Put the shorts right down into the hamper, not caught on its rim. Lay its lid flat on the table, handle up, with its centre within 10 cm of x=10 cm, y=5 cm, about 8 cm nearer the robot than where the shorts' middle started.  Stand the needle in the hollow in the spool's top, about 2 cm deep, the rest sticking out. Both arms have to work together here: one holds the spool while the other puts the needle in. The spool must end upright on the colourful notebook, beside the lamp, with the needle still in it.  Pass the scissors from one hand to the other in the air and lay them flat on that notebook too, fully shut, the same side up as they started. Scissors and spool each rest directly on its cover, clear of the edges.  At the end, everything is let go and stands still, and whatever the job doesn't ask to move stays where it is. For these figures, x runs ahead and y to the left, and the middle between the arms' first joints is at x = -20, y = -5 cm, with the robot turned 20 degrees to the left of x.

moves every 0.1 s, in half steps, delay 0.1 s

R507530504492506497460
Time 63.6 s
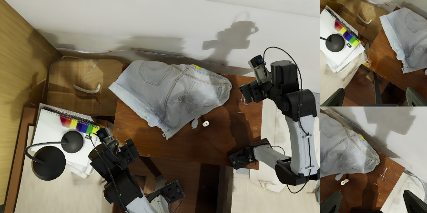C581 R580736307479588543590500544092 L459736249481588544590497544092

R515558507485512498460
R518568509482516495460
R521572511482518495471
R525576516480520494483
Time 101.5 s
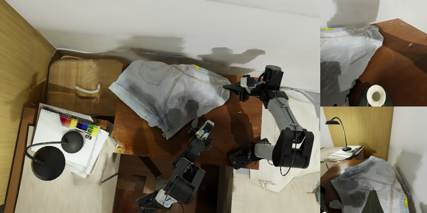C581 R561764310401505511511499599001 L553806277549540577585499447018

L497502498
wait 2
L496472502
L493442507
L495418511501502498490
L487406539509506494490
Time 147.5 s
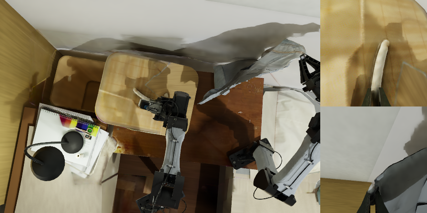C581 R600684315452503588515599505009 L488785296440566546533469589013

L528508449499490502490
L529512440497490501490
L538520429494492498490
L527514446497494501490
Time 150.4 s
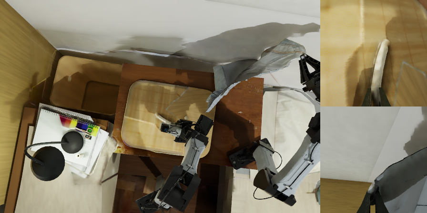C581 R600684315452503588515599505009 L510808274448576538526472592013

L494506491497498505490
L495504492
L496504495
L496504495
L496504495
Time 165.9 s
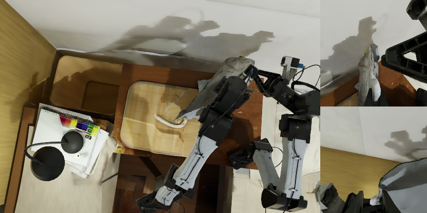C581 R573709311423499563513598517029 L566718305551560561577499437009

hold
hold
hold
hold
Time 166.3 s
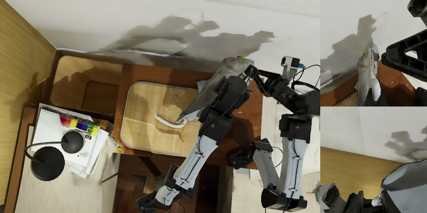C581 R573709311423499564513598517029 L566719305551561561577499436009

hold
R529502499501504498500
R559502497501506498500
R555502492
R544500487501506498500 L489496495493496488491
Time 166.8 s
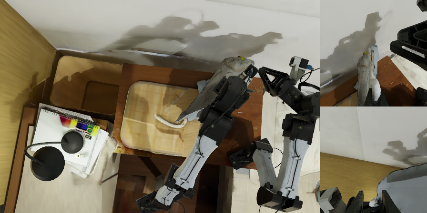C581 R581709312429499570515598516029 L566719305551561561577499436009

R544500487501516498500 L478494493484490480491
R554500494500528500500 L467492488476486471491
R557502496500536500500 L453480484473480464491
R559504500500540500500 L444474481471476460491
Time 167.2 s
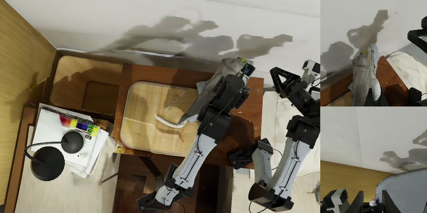C581 R591709312438499578517598514029 L565721305554562557578487439009

R564510508499544502500 L444460476473476457491
R569514511496548502500 L448450474474476455491
R573520511495550504500 L449450472475478453491
R554522513495536504500 L450454475475476453491
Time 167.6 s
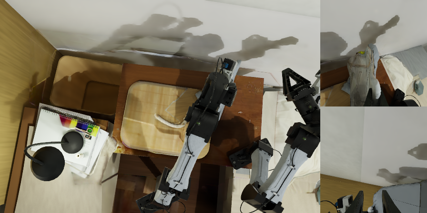C581 R600706311458497591521597513029 L557719305558560555581464454009

R532522509495520504500 L447458476475476453491
R516526508492508505500 L447456476475476453491
R508528505492504505500 L447458476473476452491
R504526505493502503500 L446456477476474452491
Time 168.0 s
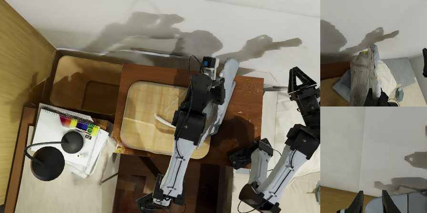C581 R605706312468497595522597511029 L549714304563553557576443469009

R504526505493500503500 L443454478477474450491
R502524504495500504500 L439450480480472449491
R501520503 L434442481485470450491
R499510502 L429436481486470451491
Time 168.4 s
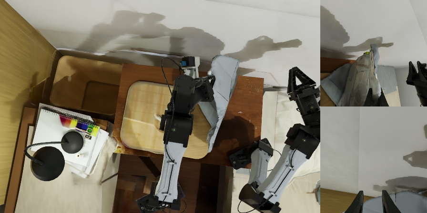C581 R605708312469498595521597508029 L540710305565545562565425487009

L429434478487470449491
L425434481491470451491
L421436483492468452491
L444452481495478463491
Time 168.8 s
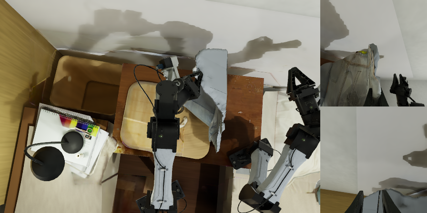C581 R606709312470499595521598508029 L528702307562533571548412500009

L442454480495478466491
L436452481498476466491
L440454483500478469491
L431450482502476471491
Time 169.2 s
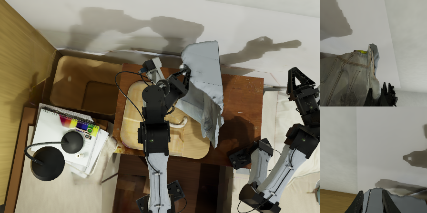C581 R606709312470499595521598508029 L518697308557525578533406506009

L425450481504474472491
L422450481506472473491
L420452480506472475491
L416454480505470477491
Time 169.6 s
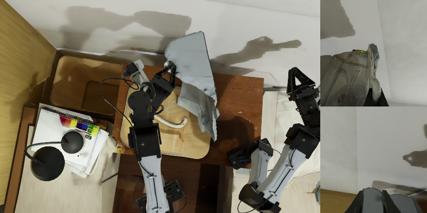C581 R606709312470499595520598508029 L507692309549518585521403508009

L409454483507468478491
L405456482507466481491
L403456481509466482491
L400458482510464485491
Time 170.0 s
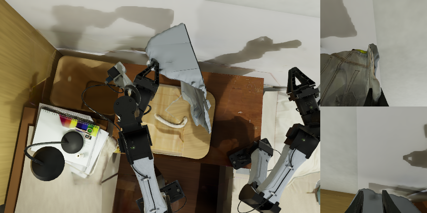C581 R606709313470499595520598508029 L494689310538513592512401509009

L399460483510464488491
L399464483509464489491
L396464484508464491491
L394468487509464494491
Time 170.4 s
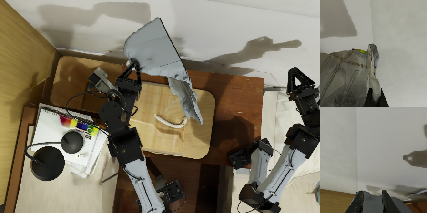C581 R606709313470499595520598508029 L479686310524509597506400508009

L394470492509464496491
L392476495507462497491
L391482497506462499491
L390484494504462500491
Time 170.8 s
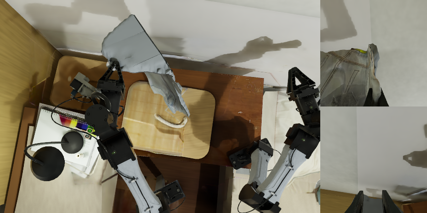C581 R606709313470499595520598508029 L464685310510508599504400508009

L389486491503462502491
L389490491501462503491
L392496491498462506491
L392498491499462509491
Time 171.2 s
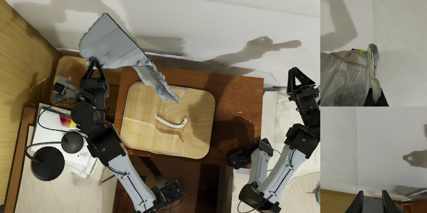C581 R606709313470499595520598508029 L449687311495510599503401510009

L393502489498460511491
L392506488495460511491
L393508486495460511491
L393510486494462513491
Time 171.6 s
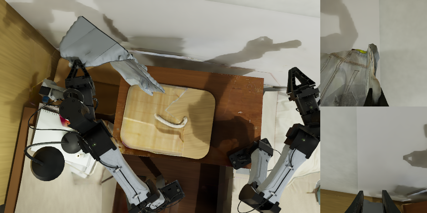C581 R606709313470499595520598508029 L435692313479515597505401516009

L395512486493464515491
L397518487490464515491
L396532488486466517491
L393546489484466518491
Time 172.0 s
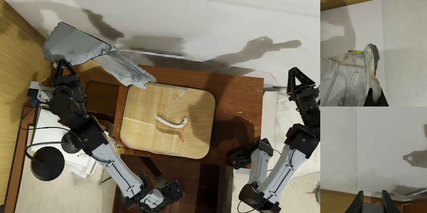C581 R606709313470499595520598508029 L422695314466516593506402520009

L389554488480466520491
L390554487479468522491
L396548484479472525491
L406536480482476524491
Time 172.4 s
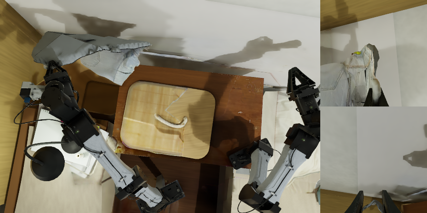C581 R606709313470499595520598508029 L409706316456524587509405531009

L426518479487480520491
L439512480490484520491
L447508478491488518491
L448500477494488517491
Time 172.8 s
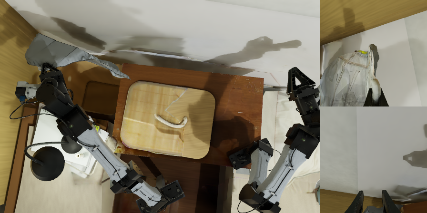C581 R606709313470499595520598508029 L400715317450529582514410541009

L461494483497492512491
L470492488500494512491
L471488486500494512491
L473482483501494510491
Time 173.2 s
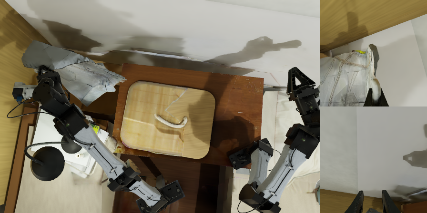C581 R606709313470499595520598508029 L396720316448531580517413546009

L470484483501494510491
L471486486501494510491
L474486486501494510491
L476478482504494509491
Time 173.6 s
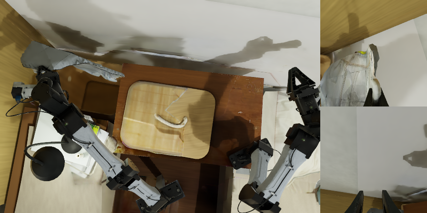C581 R606709313470499595520598508029 L395722317448532579519414548009

L478472479505494508491
L480470480506492506491
L480470480507492507491
L481470481507492507491
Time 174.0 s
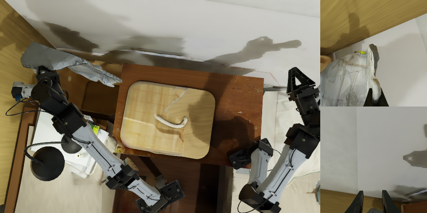C581 R606709313470499595520598508029 L394723317448533579520415549009

L481472481506492506491
L486478481504494505491
L492480486502496504491
L500482493
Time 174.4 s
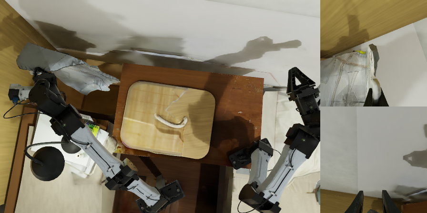C581 R606709313470499595520598508029 L391722315445531578520415548009

L505484496
L505484496
L505484496
L505484496
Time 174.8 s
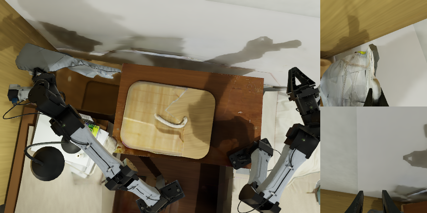C581 R606709313470499595520598508029 L391722315445531578520415548009

L505484496
L505484496
L504486498
L504486498
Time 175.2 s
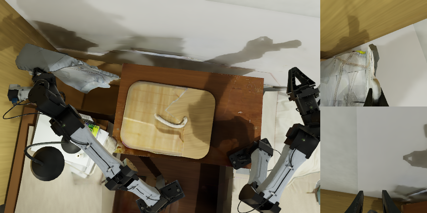C581 R606709313470499595520598508029 L391722315445531578520415548009

L504486498
L504486498
L506486499
L504486498
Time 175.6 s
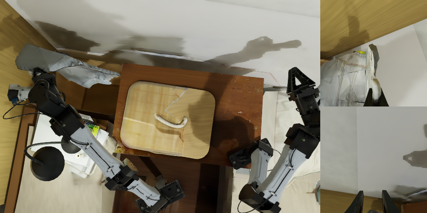C581 R606709313470499595520598508029 L391721315445531578520415548009

L504488498
L503492499
hold
hold
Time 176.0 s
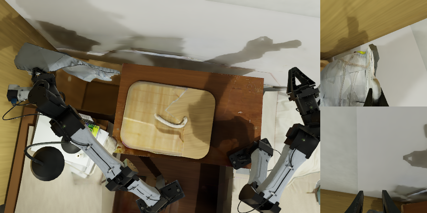C581 R606709313470499595520598508029 L391719314444529578521414547009

L500504500
L500504500
L500504500
L499506502
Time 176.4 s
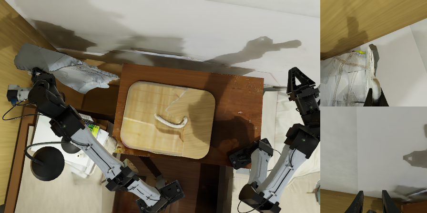C581 R606709313470499595520598508029 L391719314444529578521414547009

L499506502
L500504500
L500504500
L500504500
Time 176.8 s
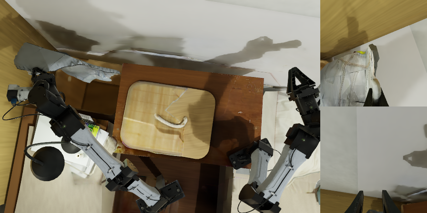C581 R606709313470499595520598508029 L391719314444529578521414547009

L500504500
L500504500
L499504502
L500504500
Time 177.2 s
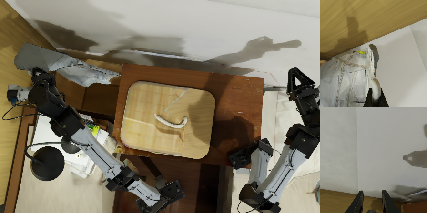C581 R606709313470499595520598508029 L391719314444529578521414547009

L500504500
L500504500
L500504500
L500504500
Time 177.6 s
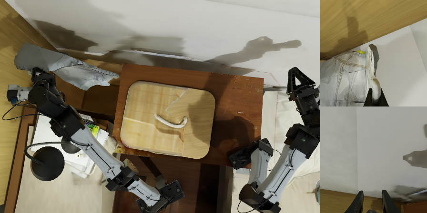C581 R606709313470499595520598508029 L391719314444529578521414547009

L500504500
L500504500
L500504500
L500504500
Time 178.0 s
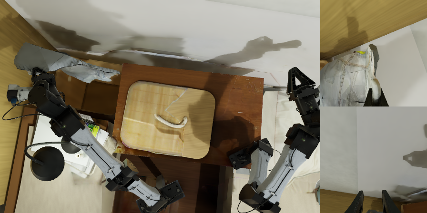C581 R606709313470499595520598508029 L391719314444529578521414547009

L500504500
L499504502
L499504502
hold
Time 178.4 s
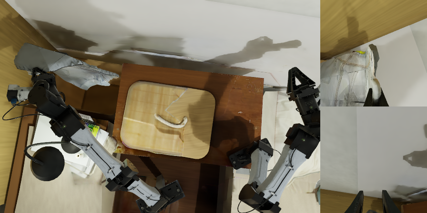C581 R606709313470499595520598508029 L391719314444529578521414547009

hold
hold
hold
hold
